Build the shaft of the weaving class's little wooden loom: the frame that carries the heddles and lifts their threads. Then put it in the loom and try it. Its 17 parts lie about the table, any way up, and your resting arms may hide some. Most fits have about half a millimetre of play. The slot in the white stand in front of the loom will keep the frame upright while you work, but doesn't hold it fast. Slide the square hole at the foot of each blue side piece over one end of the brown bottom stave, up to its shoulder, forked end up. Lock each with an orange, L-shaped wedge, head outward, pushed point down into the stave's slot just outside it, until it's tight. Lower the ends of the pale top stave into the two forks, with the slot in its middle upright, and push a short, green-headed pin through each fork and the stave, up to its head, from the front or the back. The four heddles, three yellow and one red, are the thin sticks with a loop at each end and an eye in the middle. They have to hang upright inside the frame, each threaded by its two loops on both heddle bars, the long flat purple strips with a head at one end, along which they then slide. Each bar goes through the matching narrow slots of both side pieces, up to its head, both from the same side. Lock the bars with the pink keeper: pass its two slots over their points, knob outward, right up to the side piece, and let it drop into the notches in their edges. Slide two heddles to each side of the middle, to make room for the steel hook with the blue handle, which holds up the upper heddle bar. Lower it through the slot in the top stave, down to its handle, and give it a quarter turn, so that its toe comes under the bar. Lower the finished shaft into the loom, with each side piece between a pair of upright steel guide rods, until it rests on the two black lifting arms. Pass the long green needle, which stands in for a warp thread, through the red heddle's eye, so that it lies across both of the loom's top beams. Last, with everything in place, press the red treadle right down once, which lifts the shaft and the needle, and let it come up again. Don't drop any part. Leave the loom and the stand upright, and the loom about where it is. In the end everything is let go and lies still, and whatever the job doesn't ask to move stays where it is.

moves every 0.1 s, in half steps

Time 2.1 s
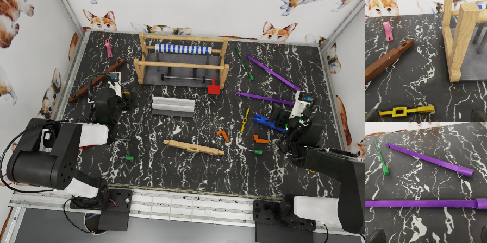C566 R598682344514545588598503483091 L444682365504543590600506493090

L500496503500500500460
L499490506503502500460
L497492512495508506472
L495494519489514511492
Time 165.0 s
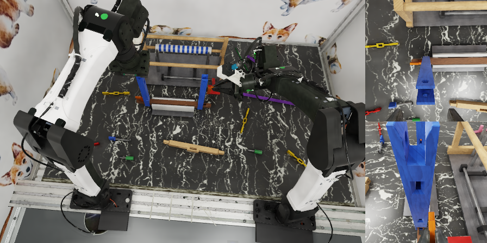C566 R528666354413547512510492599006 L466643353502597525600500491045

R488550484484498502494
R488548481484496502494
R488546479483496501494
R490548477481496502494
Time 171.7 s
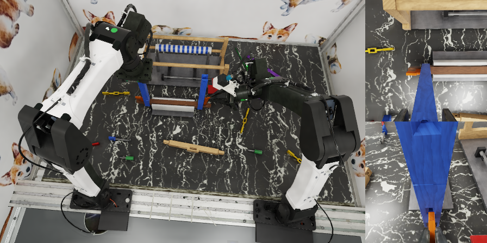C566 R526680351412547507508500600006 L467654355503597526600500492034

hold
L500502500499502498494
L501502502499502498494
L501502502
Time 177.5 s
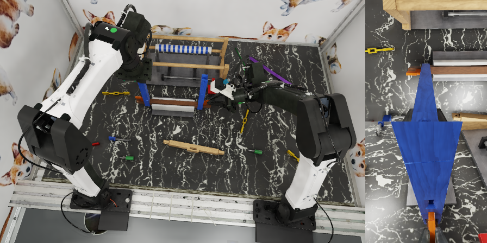C566 R525686350413549507509500600006 L466654355503597526600499492020

R510530497495502491494 L500504497
R514534495494504489494 L500504497
R515540493493504488494 L500504497
R518546491492504486494 L500506497
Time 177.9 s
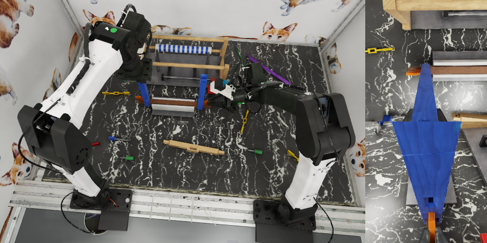C566 R525686350413549507509500600006 L466654355503597526600499492020

R519554488489506483494 L500506497
R520560487488506481494 L500506497
R520560487488506481494 L500506497
R521566484487506480494 L500506497
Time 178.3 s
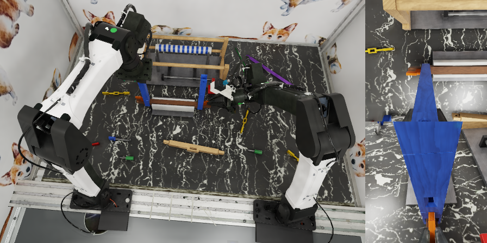C566 R525686350413549508508500600006 L466654355503597526600499492020

R522570483486506478494 L500506497
R525576480484506477494 L500506497
R525580480483506475494 L500506497
R525582480483506475494 L500506497
R524578479480506478494 L500506497
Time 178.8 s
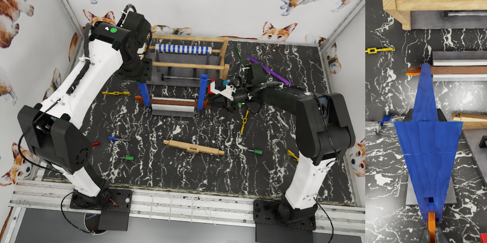C566 R525686350413548508508499600006 L466654355503597526600499492020

R522576476478506479494 L500506497
R522576476478508479494 L500506497
R522576476478508479494 L500506497
R522576476478506479494 L500506497
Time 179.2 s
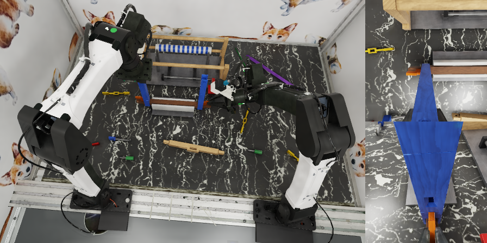C566 R525687350413548508508499600006 L466654355503597526600499492020

R520576477480506478494 L500506497
R522576476479506476494 L500506497
R522576476479506476494 L500506497
R522576476477506477494 L500506497
R522576476477508477494 L500506497
R513546485486504485494 L500504497
R505518494494502495494 L500502500
R499502498498500501494 L500502500500500500490
R500504497
R500506497
R500506497498500497530
R502508496498500497530
R502506496498500497522
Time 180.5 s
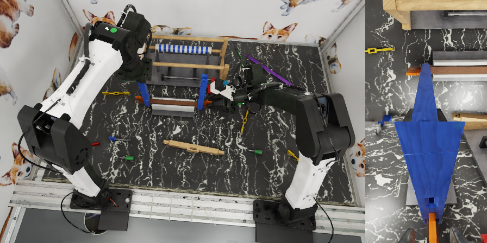C566 R525687350413548508508500600034 L466654355503596526600499492020

R503506498
R503506498
R503506498
R506490505503500500500
R510474513507502499500
R518466514508502501500 L500502500500500500530
R527460515510500503500 L500502500500500500530
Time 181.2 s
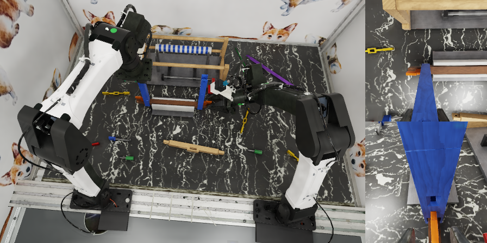C566 R525687350413549507508501600035 L466655355503597525600499492035

R537450512510500503500 L503490500502500499525
R546442507512498503500 L505472504506500498500
R548446483508500504509 L502460499
R542450460506500505509 L499450493506500501500
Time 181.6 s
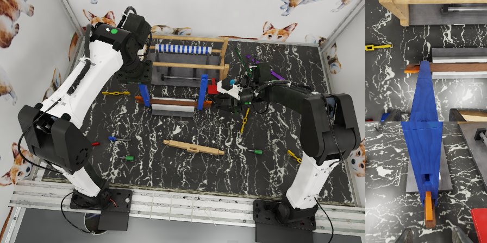C566 R532685350414550509510500599041 L467655354503597524600498492048

R535458440507504502505 L497440490504500502500
R530468434508508501500 L495436486
R524476430510510500500 L494444489
R522480434512510499500 L495458494
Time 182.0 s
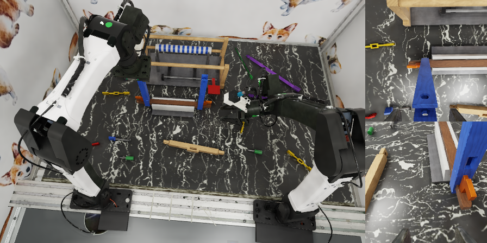C566 R536685336414550510512502599043 L466649353504597524600498492048

R520482447512510499500 L498466497
R515488448510510500500 L498472501
R511494443510508500500 L500478503
R509498440510508500500 L500484503
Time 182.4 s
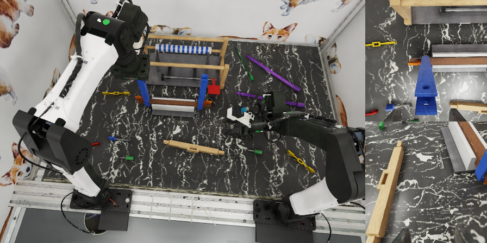C566 R538686323415551512516502599043 L466647352504597524600498492048

R509500440510508500500 L499484506
R510502444510508500500 L499484506
R508502451510508500500 L501484507
R503502462510506500500 L501484507
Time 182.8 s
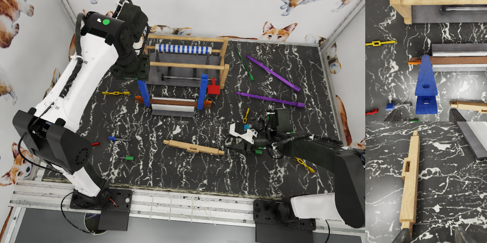C566 R540690311416552515519503598043 L466647352503597524600499492048

R502500473511506501500 L501484507
R502498480511506501500 L501484507
R502496486511506501500 L501484507
R500490497511504501500 L501484507
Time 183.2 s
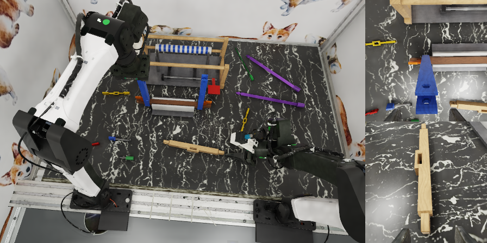C566 R540692305416552517521502598043 L466647352503597524600499492048

R495490504508502501500 L501484507
R494492505508500501500 L501484507
R490496500507500502500 L501488507
R489500496504500502500 L500494503
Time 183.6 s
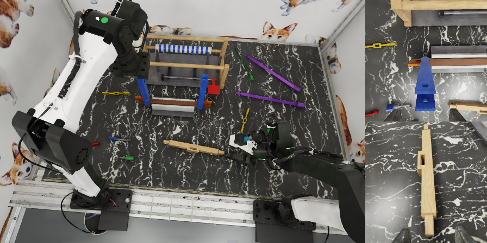C566 R539692304416551517521501598043 L466645353504597525600498492048

R490502497
R492502499502500503500
R495500504
R496496505
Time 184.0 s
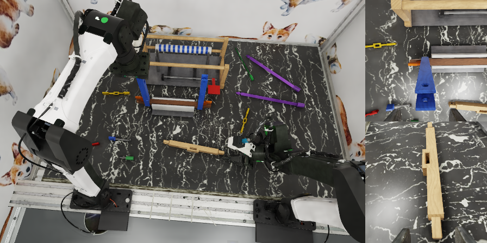C566 R538694303416551516520503598043 L466645353504597525600498492048

R498492507506500501500
R498492507
R499492506
R499492506
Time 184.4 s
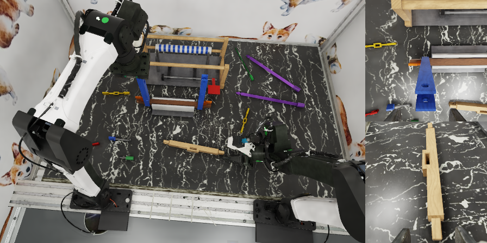C566 R538694303415551516520503598043 L466645353503597525600499492048

R499492506
R499492506
R499492506
R501492507
R501492507
R501492507
R501492507
R501492507
R501492507
R499492506
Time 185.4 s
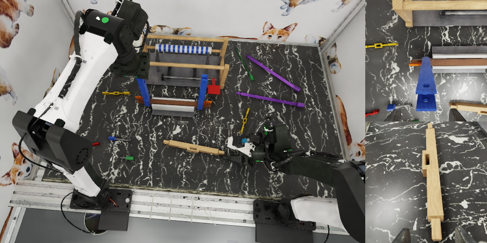C566 R538693303415551516520502598043 L466645353503597526600499492048

R499494506
R501496504
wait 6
R498496504
R498496504
R490498510504502502500
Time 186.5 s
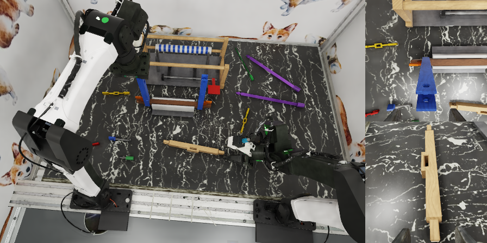C566 R538693304415551517520501598043 L466645353503597526600499492048

R484502515
R474510518504504502500
R467520516
R464520515501506502500
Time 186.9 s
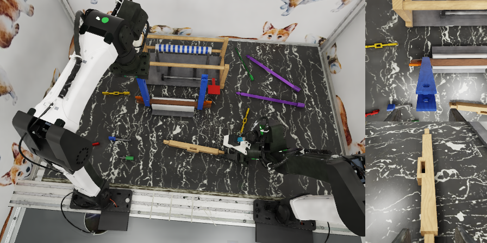C566 R534694306415550518520499598043 L466645353503597526600499492048

R467518516502506503500
R472512516502506503500
R481510512501506502500
R486510505
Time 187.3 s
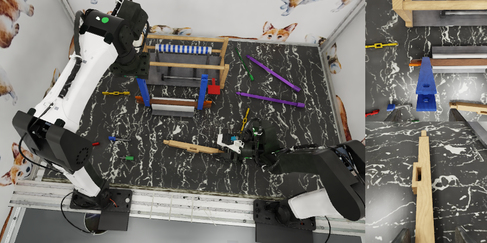C566 R529695308415549520521497598043 L466645353503597526600499492048

R489514499497502500500
R488520491
R490524487493498498500
R490522487493498498500
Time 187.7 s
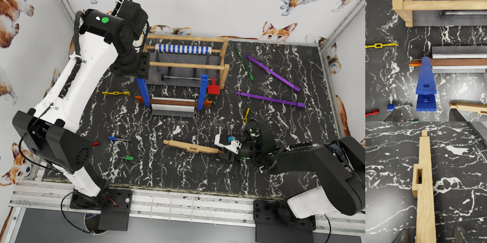C566 R528697307415549519521498598043 L466645353503597526600499492048

R494518489494500499500
R494514492
R496510495
R499510493496500498495
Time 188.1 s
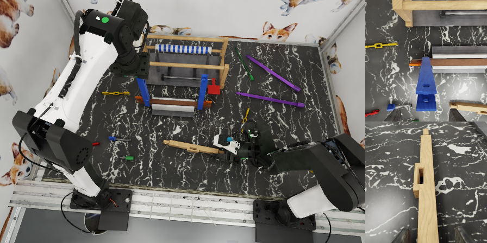C566 R527697307415549519520498598042 L466645353503597526600499492048

R499510493496500498495
R498510491
R499510493
R499510493
R499510493
R499510493496500498493
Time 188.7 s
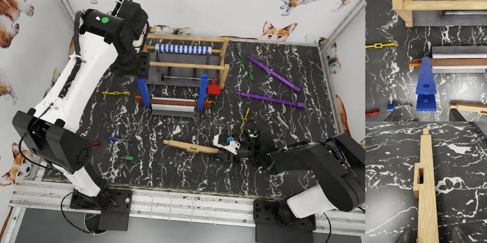C566 R527697307415549519520498598037 L466645353503597526600499492048

R499510493494500499493
R501510492
R499510493
R501510492
R499510493
R499510493496500498494
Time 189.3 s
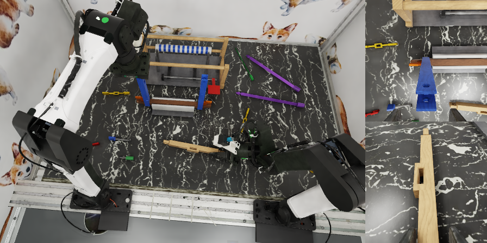C566 R527697307415549519520498598031 L466645353503597526600499492048

R499510493496500498494
R501510492
R499510493
R499510493
R501510492
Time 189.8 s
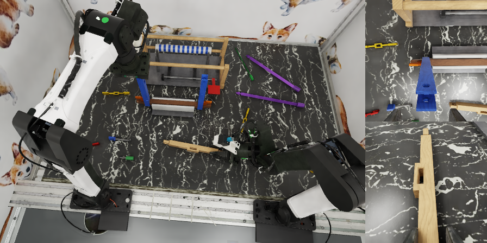C566 R527697307415549519520498598027 L466645353503597526600499492048

R501510492494500499473
R499510493494500499473
R499510493494500499482
R500510490494500499482
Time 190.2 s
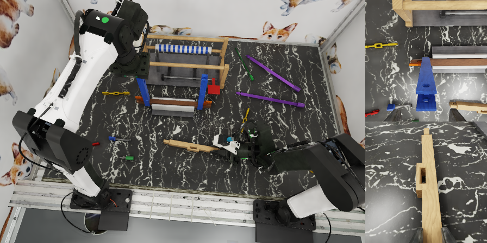C566 R527698307415549519520498598018 L466645353503597526600499492048

R501510492494500499482
R501510492
R499510493
R499510493
R498510491
R499510493
R499510493
R499510493
R499510493
R499510493
R499510493
R501510492
R501510492
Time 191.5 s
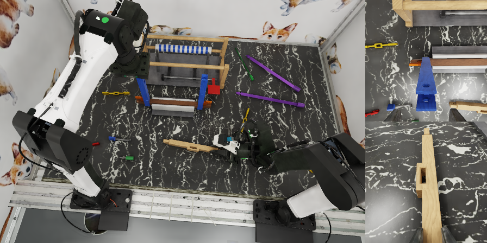C566 R527697307415549519521499598018 L466645353503597526600499492048

R501510492
R501504494 L496500495
R500496497497500500490 L494498489
R502492496 L495496484500494500490
R502488493494500499490 L494492479502490499490
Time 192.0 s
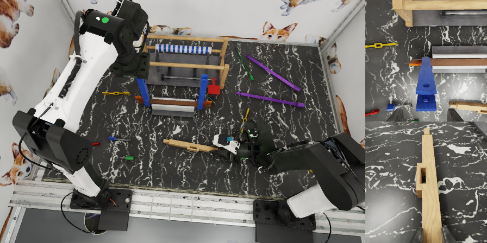C566 R527697307415549518521499598018 L466645353503597525600499493042

R502478493 L496488472500484497494
R500468497 L495482468502482496500
R498452504499500498490 L496476465504478495500
R496436511502502499490 L495476464504476495500
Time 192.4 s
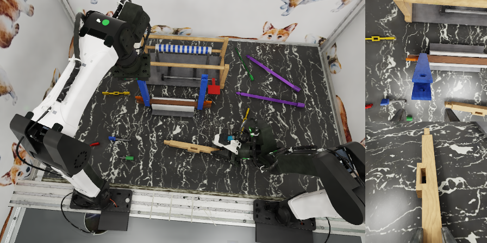C566 R527694306416551517521502598018 L467644350504597525600496500039

R492420522501510494490 L493482462502476496500
R491414527497516490490 L493488465502476496500
R492424526495518486490 L491494469502478499500
R497424525493522485490 L489496470500478500500
